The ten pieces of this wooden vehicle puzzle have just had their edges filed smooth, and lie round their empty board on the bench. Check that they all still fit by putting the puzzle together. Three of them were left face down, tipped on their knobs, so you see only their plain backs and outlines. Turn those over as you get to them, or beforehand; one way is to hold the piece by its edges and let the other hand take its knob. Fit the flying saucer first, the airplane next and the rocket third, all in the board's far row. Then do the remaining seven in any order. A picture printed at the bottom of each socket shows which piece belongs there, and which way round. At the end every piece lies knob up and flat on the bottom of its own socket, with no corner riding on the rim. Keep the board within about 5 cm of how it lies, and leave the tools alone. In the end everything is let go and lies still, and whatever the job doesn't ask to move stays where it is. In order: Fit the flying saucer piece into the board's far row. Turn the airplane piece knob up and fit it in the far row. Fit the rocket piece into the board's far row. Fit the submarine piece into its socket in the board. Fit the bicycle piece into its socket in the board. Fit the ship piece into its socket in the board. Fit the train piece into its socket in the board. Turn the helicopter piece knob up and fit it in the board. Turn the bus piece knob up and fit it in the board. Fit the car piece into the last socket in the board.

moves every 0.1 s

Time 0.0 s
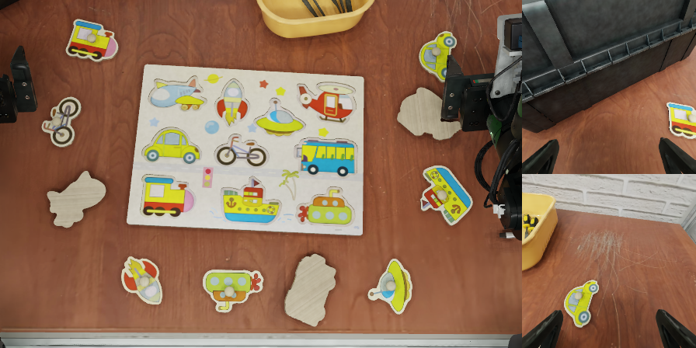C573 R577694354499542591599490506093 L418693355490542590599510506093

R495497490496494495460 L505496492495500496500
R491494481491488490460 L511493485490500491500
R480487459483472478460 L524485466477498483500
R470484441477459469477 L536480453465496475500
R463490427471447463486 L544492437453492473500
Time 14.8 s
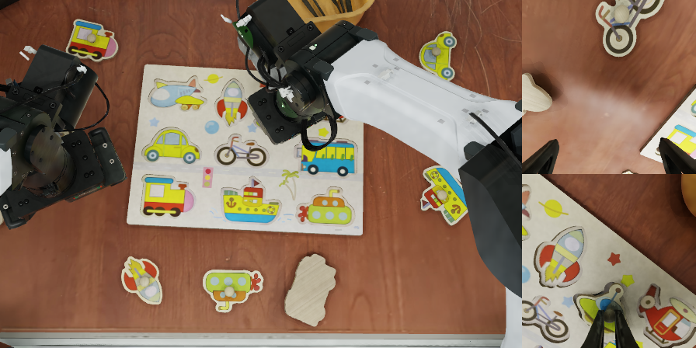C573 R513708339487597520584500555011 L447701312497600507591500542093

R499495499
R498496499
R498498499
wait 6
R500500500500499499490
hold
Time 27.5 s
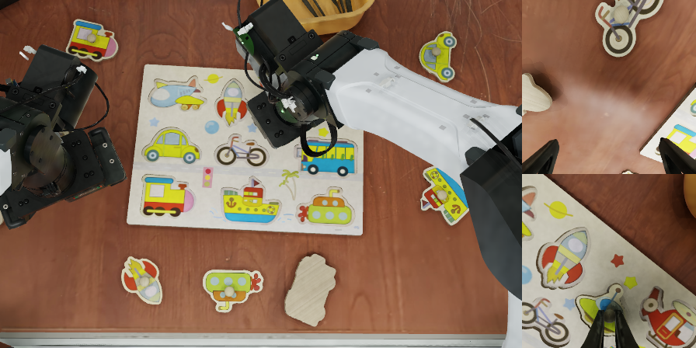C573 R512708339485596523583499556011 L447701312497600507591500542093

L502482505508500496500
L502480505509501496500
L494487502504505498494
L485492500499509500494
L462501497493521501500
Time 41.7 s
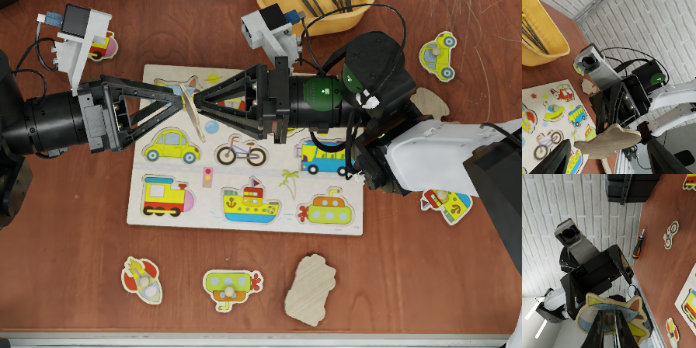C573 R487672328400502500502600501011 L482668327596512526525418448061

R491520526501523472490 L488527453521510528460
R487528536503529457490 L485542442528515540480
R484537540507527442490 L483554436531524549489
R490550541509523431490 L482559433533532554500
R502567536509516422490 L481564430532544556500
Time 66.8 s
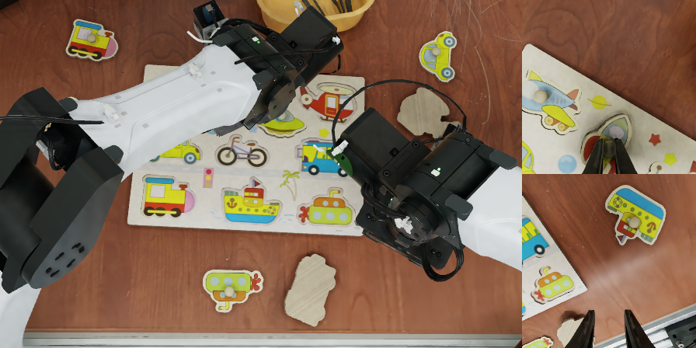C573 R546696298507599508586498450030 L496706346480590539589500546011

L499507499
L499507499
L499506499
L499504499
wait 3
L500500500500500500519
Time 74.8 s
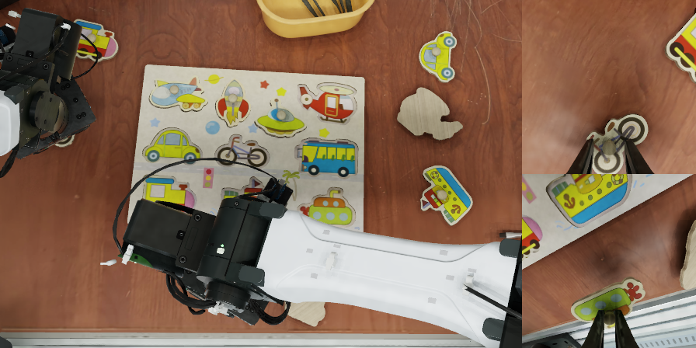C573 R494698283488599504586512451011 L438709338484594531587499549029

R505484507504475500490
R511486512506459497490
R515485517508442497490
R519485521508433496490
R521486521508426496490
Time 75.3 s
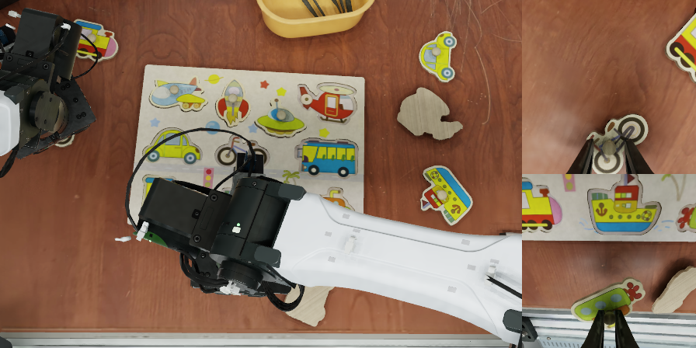C573 R498696286491600503599509494011 L438709338484594531587499549029

R522490520507423495490
R523492519506421495490
R522493519506420495490
R522493519505419496490
R521494519504418497490
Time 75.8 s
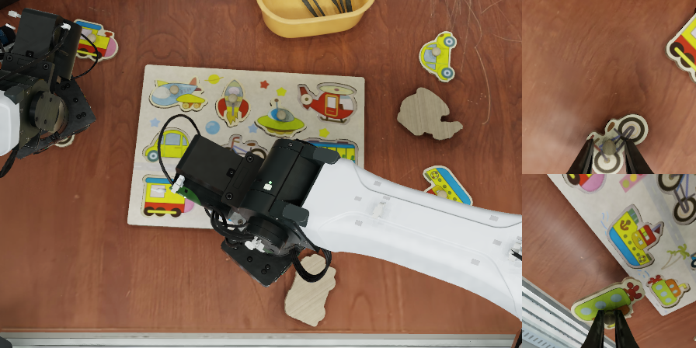C573 R509696294497600502558500582011 L438709338484594531587499549029

R520495519503418497490
R520497519502419498490
R520498518500418498490
R520499518499418499490
R519500518499420500490
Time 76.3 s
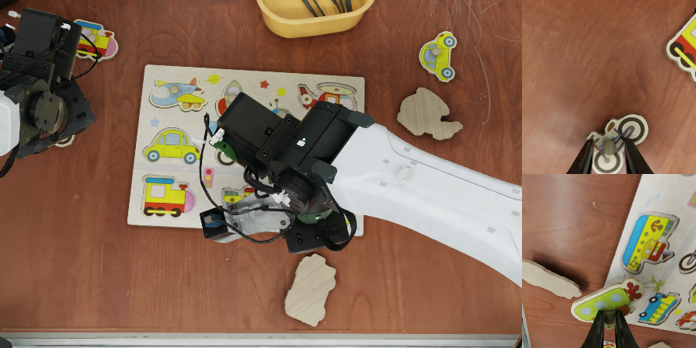C573 R518698302502600501468500595011 L438709338484594531587499549029

R519503516498423500490
R516508515498439501490
R512512515499454502490
R507515513499472503490
R504516512500483503490
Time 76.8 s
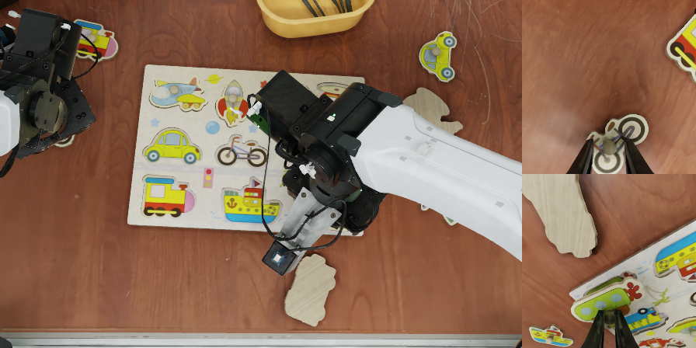C573 R526703307503600500419503559011 L438709338484594531587499549029

R500513510500491503490
R499511507499495503490
R497507505499498502490
R497504503
R497503501
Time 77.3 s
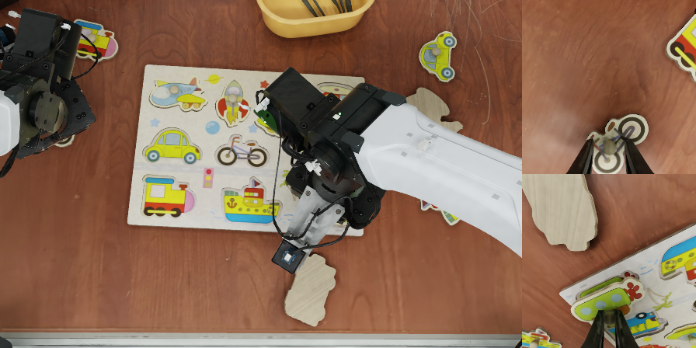C573 R527705309502600501416501554011 L438709338484594531587499549029

R498503501
R498503500
R499503500
R499502500
hold
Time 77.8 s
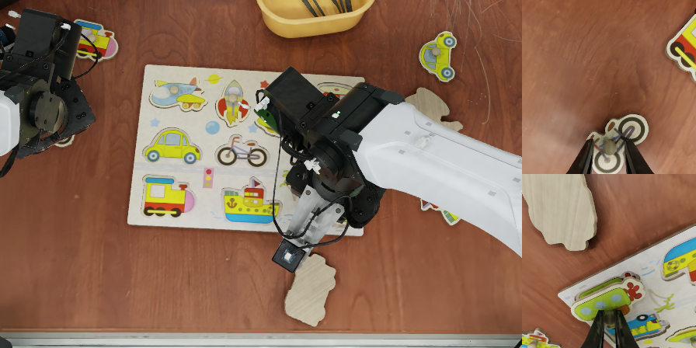C573 R527706309502600500416502554011 L438709338484594531587499549029

R497500500
R497499499
R497499500
R498498501
R498498501
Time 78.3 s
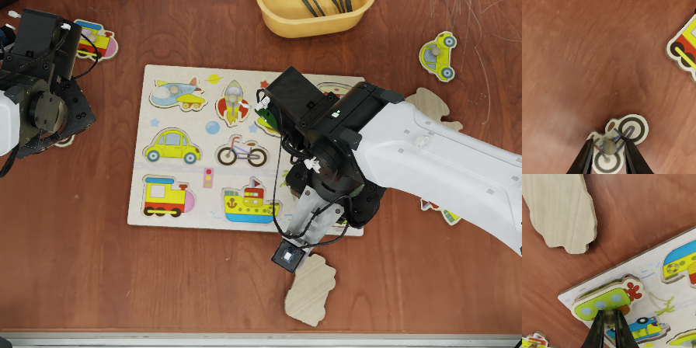C573 R526706309502600499416502554011 L438709338484594531587499549029

R499498501
R499498502
R500499501
R501501501
R503503500
R504504500
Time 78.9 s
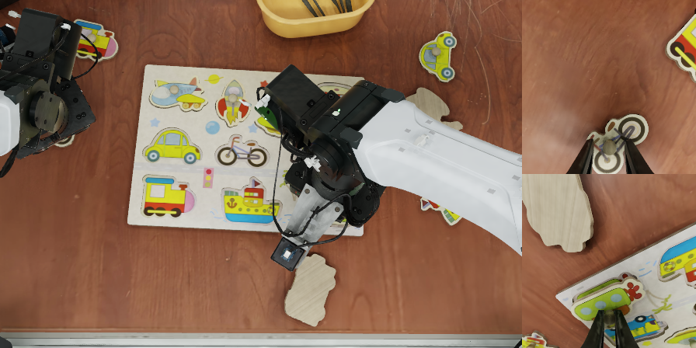C573 R526706310501600500416501555011 L438709338484594531587499549029

R504504499
R504504497
R504504496
R505504496
R504503497
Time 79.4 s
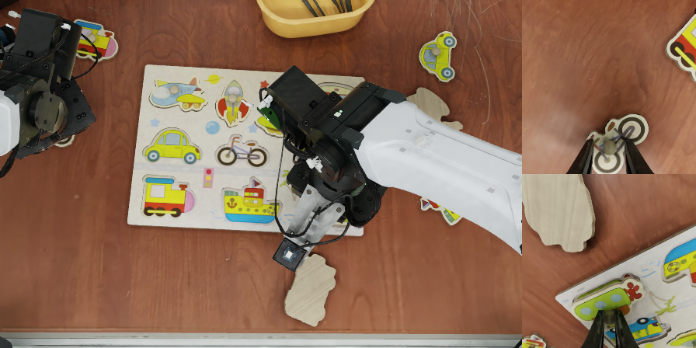C573 R527707309501600499416501554011 L438709338484594531587499549029

R502501498
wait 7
R500498501
hold
R500499501
R499501501
R499502501
R500504501
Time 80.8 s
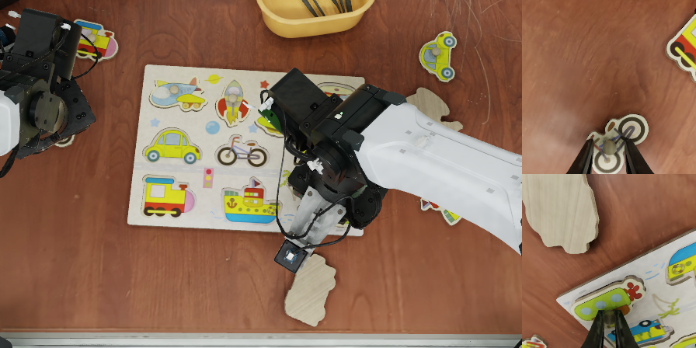C573 R527708309501600499416501554011 L438709338484594531587499549029

R500505500
R500506500
R500505501
R500504501
R500503501
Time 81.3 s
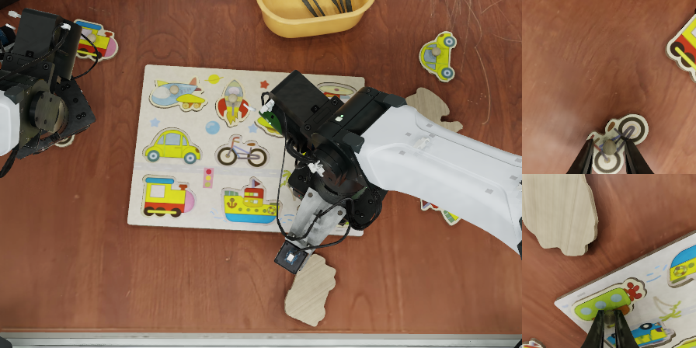C573 R527708309501600500416501554011 L438709338484594531587499549029

R500503500
R500503500
R500503500
R501503500
R501503500
R501503500
R501503499
R501503499
R501502499
R501502499
R501502499 L500500500500501500470
R501503499 L501501499499501499470
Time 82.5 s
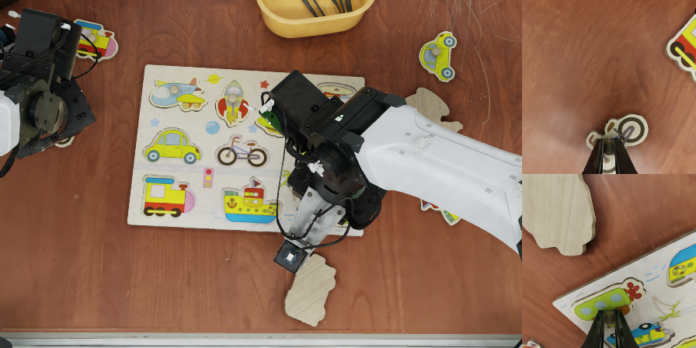C573 R527709309500600500416500554011 L438709338484594531587499549011

R501503499499500499520 L501501499500501499489
R501503499499500499520 L501500499500501499490
R501502499499500499516 L502500500500501499490
R496502502 L502500499500501499490
R495502503 L502500499
R495502503
R495502503 L502487503504501498490
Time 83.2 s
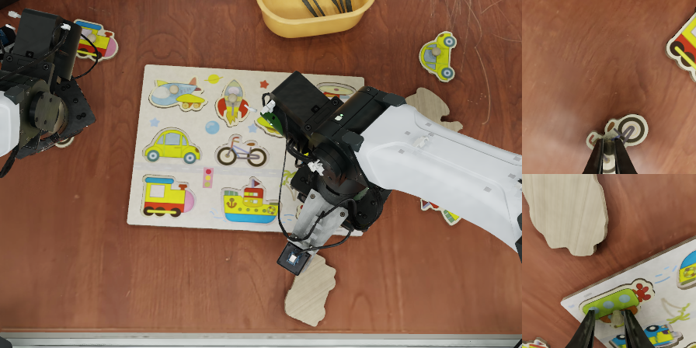C573 R528709308503600498416503555029 L438709338484594531588499548011

R495502503 L504474507509500497490
R492488506505500506500 L504462510513500496490
R489473510509500509500 L503456511515500496490
R487460512512500513500 L506467507510503498490
R486448513515500516500 L510478503504507500490
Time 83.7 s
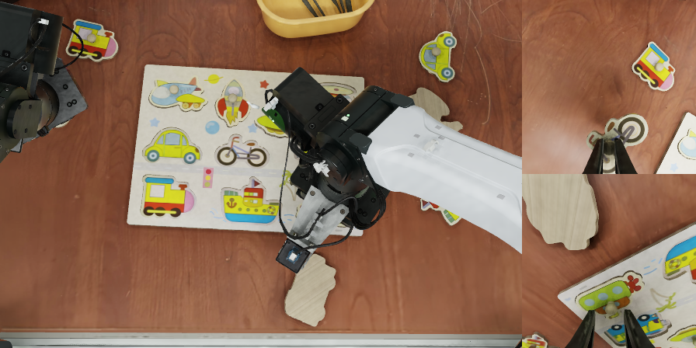C573 R527705310498600503416496555029 L439696340489589544588488546011

R493454509512502513500 L532486497497523503490
R500466506507503508500 L554484495494539505490
R523479503499512504500 L574483495494554506490
R543484502494520502500 L580488493494561507490
R560487500491528503500 L581501489493565508490
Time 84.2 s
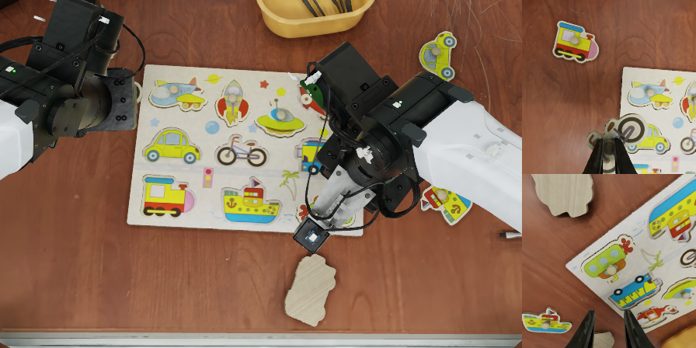C573 R535697314493600507425490565029 L462692337507592539600495493011

R568491496489531503500 L582508487494567509490
R566501493488532504500 L581512488496567507490
R562507493488531505500 L580514488498566505490
R542512493492523505500 L565518489499551502490
R525515495496515505500 L550521488500538500490
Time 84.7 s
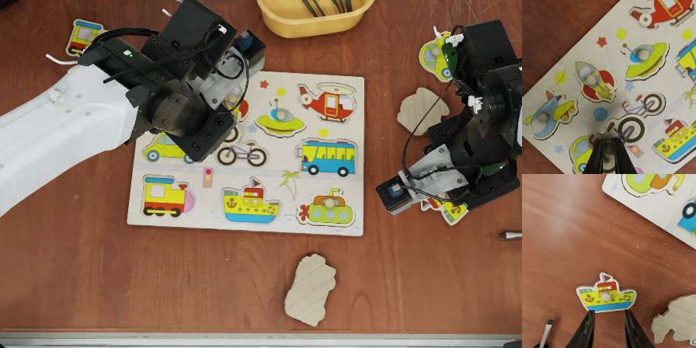C573 R562702313493600494459503591029 L491699331523595520566500425011

R506512498499506505500 L532520491501522499490
R498510502501502504500 L523517496502511497490
R495503506503501504500 L517513500502505497490
R495499505503500503500 L512512500501502498490
R495496504503500503500 L510509501
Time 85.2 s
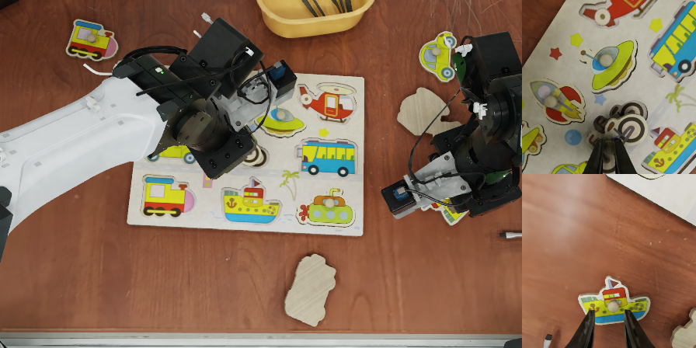C573 R564706312491599492462504592029 L497704328526595518555501417011

R496495503503500503500 L508506502
R496495502502500503500 L506505502
R496495502502500503500 L505505501
R497495502 L505505501
R498495502 L505505501
